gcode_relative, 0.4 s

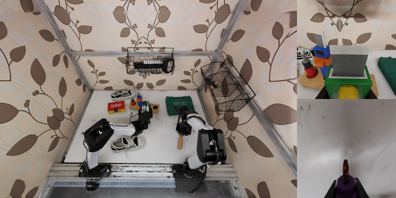R 240 -292 57, -3 0 -100, -30 -95 1, 26. L 406 -29 178, 98 -7 -17, -7 -100 1, 44. Camera -123 -57 912, 63 1 -77, 1 -100 -1

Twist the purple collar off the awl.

T1 G91 G1 X0.6 Y0.0 Z0.0 A0.0 B-0.2 C0.0 S0.0
T2 G91 G1 X26.6 Y-3.6 Z5.3 A0.3 B-0.7 C0.4 S0.0
